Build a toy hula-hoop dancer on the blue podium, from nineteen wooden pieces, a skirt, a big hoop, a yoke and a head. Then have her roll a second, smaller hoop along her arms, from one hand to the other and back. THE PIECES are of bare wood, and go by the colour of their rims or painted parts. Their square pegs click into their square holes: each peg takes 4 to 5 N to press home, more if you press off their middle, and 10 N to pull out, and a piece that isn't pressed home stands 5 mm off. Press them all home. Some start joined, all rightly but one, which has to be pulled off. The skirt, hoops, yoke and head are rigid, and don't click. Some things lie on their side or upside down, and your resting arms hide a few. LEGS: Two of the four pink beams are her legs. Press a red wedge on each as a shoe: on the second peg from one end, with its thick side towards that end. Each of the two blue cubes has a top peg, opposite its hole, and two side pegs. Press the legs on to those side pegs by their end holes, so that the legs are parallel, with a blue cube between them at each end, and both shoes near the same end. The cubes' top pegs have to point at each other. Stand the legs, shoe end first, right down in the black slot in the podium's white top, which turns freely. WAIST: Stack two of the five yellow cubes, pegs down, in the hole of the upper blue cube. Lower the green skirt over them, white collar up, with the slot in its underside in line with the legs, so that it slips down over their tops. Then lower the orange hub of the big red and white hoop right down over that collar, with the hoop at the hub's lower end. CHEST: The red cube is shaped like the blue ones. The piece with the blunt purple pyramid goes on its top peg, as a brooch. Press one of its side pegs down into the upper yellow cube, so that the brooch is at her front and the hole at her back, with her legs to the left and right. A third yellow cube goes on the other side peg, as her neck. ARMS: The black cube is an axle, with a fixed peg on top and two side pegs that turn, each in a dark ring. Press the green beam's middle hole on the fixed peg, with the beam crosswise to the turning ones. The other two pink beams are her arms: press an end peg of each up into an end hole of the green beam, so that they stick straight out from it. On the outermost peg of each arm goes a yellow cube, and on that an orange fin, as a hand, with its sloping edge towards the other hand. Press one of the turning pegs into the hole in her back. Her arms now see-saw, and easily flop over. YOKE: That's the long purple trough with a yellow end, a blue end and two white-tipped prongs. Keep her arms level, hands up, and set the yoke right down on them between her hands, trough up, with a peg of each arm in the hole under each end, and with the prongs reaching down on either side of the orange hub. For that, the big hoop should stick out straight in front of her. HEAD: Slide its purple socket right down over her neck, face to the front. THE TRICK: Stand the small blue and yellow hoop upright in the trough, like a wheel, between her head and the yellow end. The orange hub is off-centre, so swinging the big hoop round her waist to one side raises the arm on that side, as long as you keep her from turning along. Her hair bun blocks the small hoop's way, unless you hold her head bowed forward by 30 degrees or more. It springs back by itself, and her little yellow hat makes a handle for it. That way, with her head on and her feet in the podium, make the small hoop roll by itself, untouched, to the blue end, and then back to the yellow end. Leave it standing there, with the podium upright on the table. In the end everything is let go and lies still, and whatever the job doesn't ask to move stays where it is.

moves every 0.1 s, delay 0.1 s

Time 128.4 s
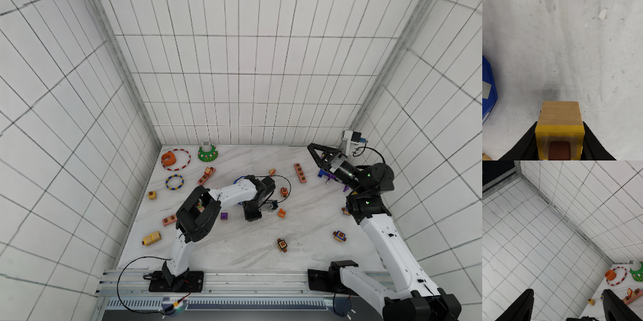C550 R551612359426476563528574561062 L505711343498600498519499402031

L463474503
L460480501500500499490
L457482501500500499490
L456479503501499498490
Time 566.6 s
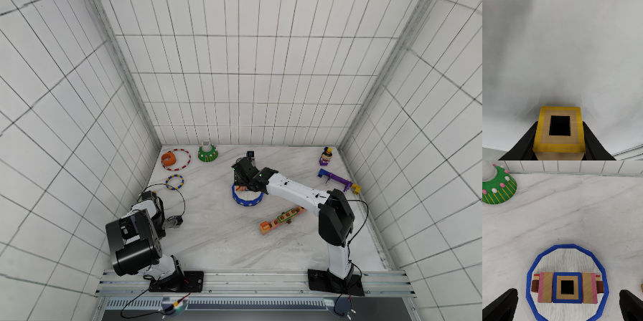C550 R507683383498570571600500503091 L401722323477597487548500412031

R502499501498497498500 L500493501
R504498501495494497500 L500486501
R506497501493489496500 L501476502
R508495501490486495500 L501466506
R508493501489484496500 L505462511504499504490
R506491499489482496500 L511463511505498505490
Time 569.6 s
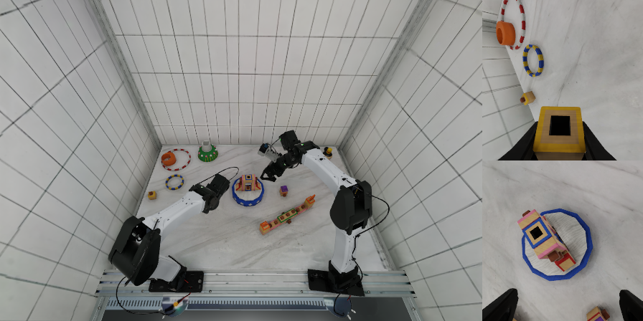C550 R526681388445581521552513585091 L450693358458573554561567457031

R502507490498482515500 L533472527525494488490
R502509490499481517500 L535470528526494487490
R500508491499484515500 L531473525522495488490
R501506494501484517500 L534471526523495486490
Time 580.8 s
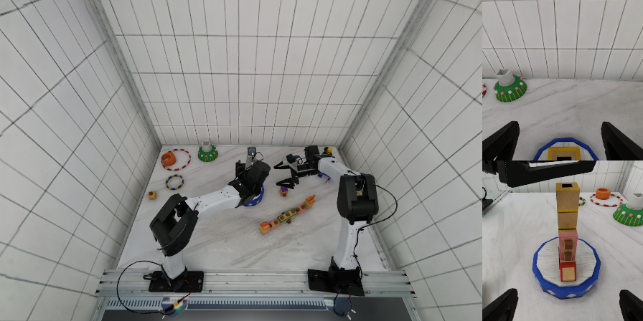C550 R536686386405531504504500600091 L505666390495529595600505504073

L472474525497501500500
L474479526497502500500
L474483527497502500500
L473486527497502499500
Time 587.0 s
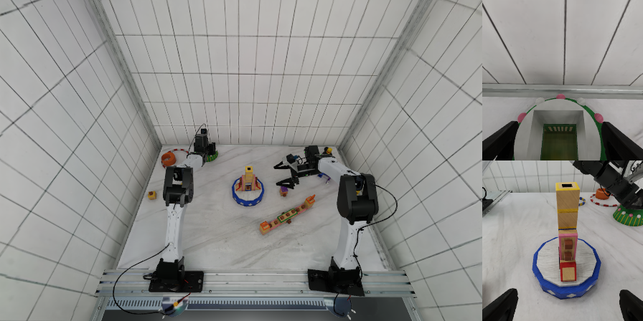C550 R536686386405531504504500600091 L447709454500552586600501499073

L503499501
L502499501
L501499501
L499497502
L499496503
L499495503
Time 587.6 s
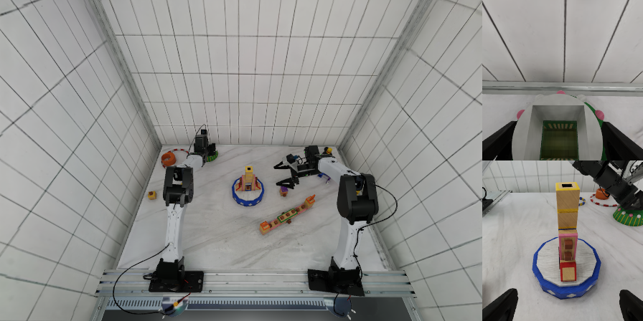C550 R536686386405531504504500600091 L447710453500552585600502499073

L499495503
L499495503
L499495503
L499495503
L499495503
L499495503
L499497502
L499497501
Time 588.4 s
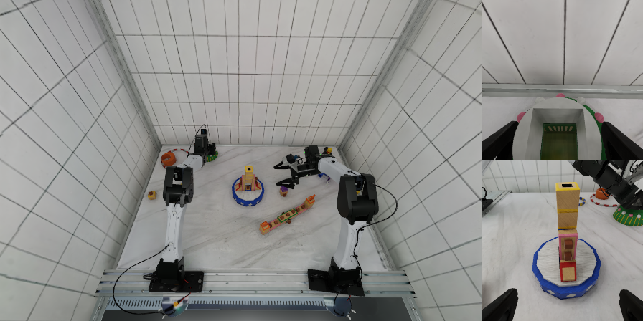C550 R536686386405531504504500600091 L447709454500551586600501499073

L500498501
L500498501
hold
L499498501
L499498501
L499498501
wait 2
L498499501500500499460
L496499501500499499460
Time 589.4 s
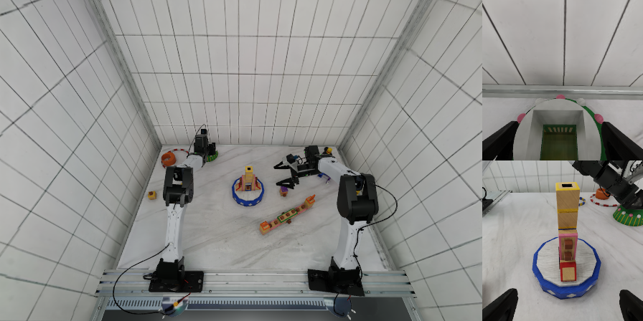C550 R536686386405531504504500600091 L448709454500551586600501499064

L497499501500499499460
L499499501500500499460
L499499501500500500460
L499499501500500500460
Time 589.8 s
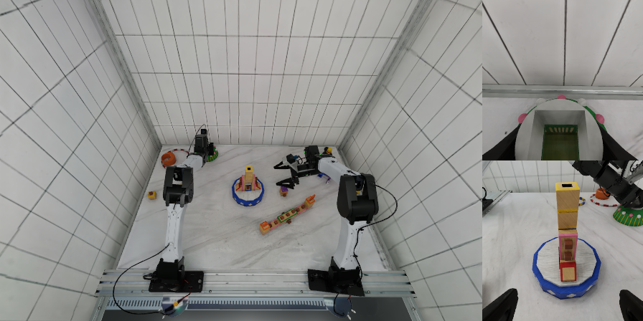C550 R536686386405531504504500600091 L447709454500551586600501499052

L499492501
L499484501
L502471500
L504459500
L508443496
L510428493
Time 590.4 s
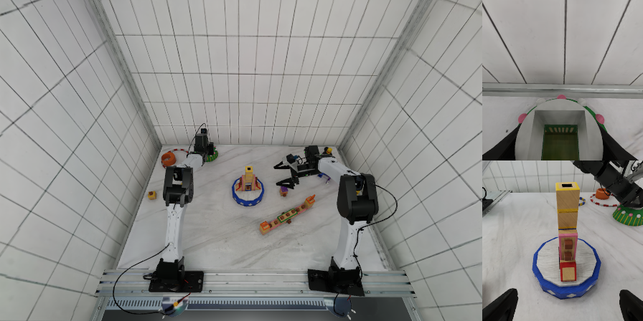C550 R536686386405531504504500600091 L447708454500553585600502499052

L508430496504499499490
L516420492506499498490
L521418487505498498490
L527418477503498498490
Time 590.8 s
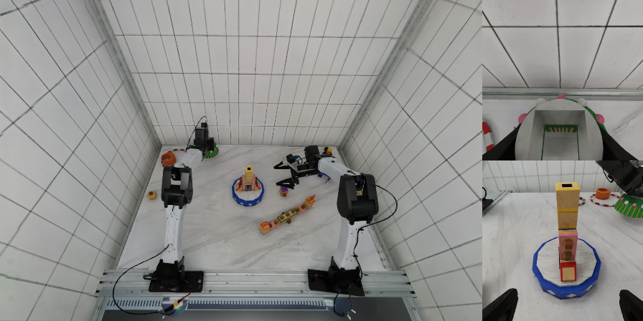C550 R536686386405531504504500600091 L450696451500555583600502498052

L521431482504498498490
L521430479504497498490
L521432475503496498490
L525430468502495498490
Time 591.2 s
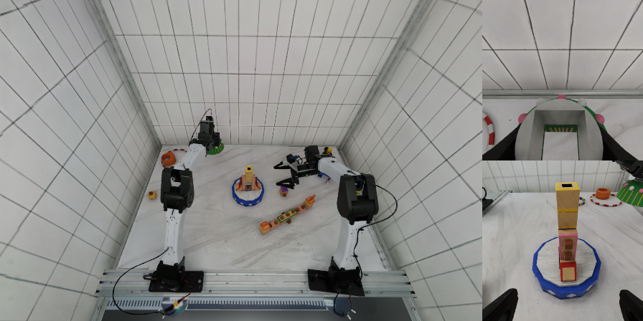C550 R536686386405531504504500600091 L459682445502556583600501497052

L530425462503495498490
L522435471504496498490
L521437470505496498490
L520442467504495498490
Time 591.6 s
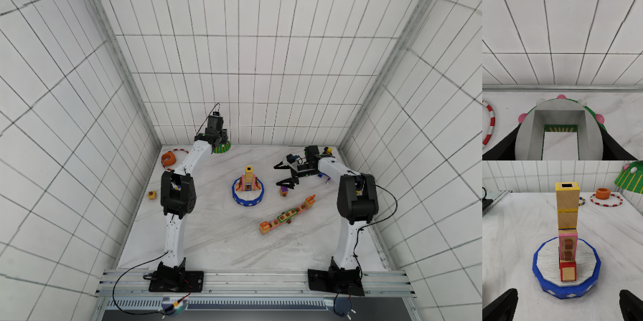C550 R536686386405531504504500600091 L470669436502557582600501497052

L523443459502494499490
L524442458503494499490
L526442458505495498490
L519448461505494498490
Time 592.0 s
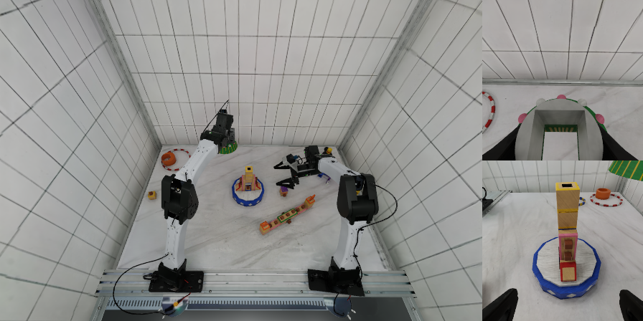C550 R536686386405531504504500600091 L480660426501558581600501498052

L514455463504493498490
L513460464504493499490
L514462463505494499490
L516463461505494499490
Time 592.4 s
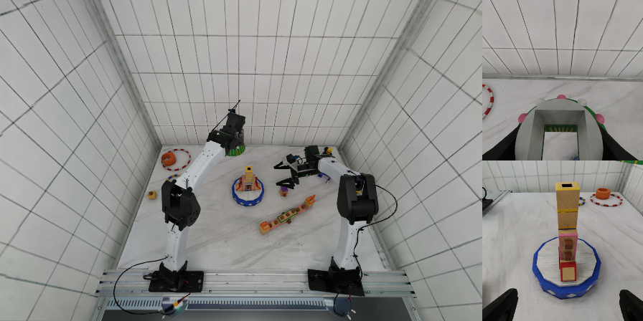C550 R536686386405531504504500600091 L489653415499558581600502500052

L515464460506494498490
L513470460506494499490
L512478460505494499490
L512485460505493500490
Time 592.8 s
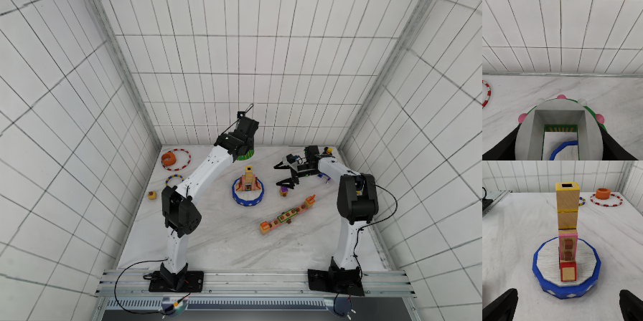C550 R536686386405531504504500600091 L498647404500556583600501499052

L510488465505493499490
L507492469505493499490
L502493474505494499490
L498492479506494498490
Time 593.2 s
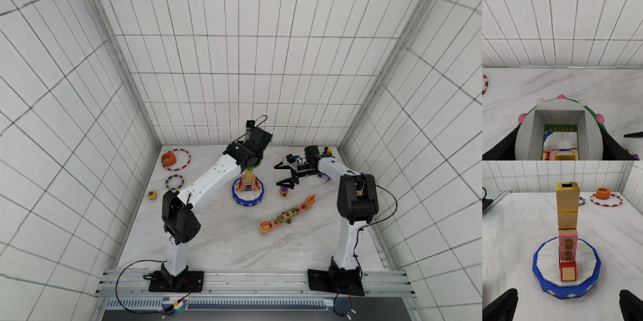C550 R536686386405531504504500600091 L506650393499556583600503500052

L497488485507494498490
L496486489507494497490
L496485492507495496490
L494487493507495497490
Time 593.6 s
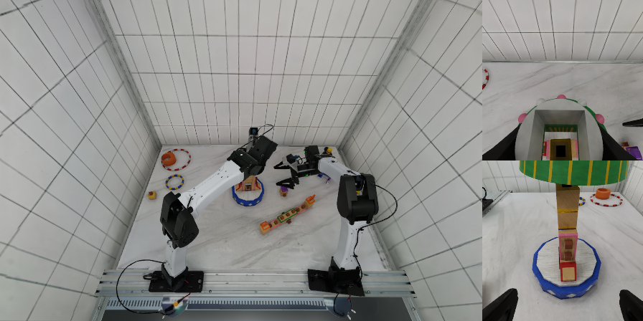C550 R536686386405531504504500600091 L508653388497555583600504501052

L494488494507495497490
L495487494507496497490
L495487495506496497490
L495487496506496497490
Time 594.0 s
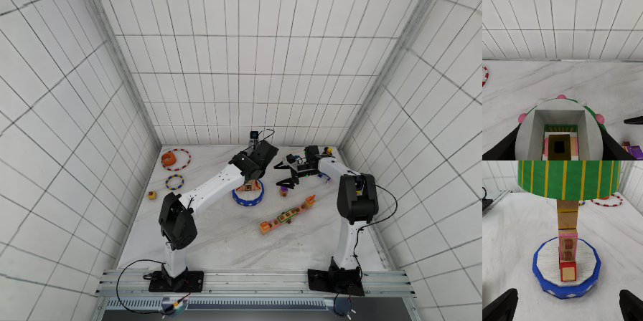C550 R536686386405531504504500600091 L508656387496554584600504502052

L494484497506496496490
L493482497506496497490
L493480497505497497490
L493479497505497497490
